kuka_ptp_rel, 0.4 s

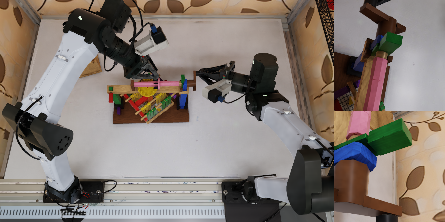R joints 5 86 46 13 -57 -86, 360 -132 206, 41 88 -25, 51 1 86, 14. L joints -26 116 123 -82 43 39, 330 20 264, -13 -70 -70, -92 -19 36, 27. Camera 7 -18 856, 33 0 -94, 0 -100 0

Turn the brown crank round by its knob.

R: PTP_REL {A1 -0.04, A2 1.49, A3 -1.76, A4 2.97, A5 0.01, A6 0.00}
R: GRIP(0.0)
L: GRIP(27.3)
